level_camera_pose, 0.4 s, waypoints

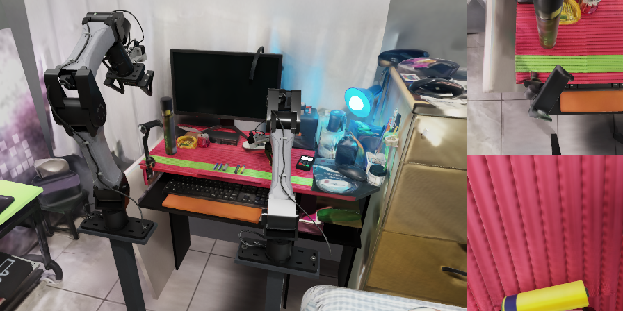R 163 651 1097, 1 100 -1, 38 0 93, 46. L -303 342 1004, 12 86 49, 97 1 -25, 91. Camera 669, 0 50 87, 100 0 0
R541663524501600499538500593046 L424585501512586549597501475091

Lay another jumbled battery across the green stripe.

R541651524501600508538492592036 L424585501512586549597501475092
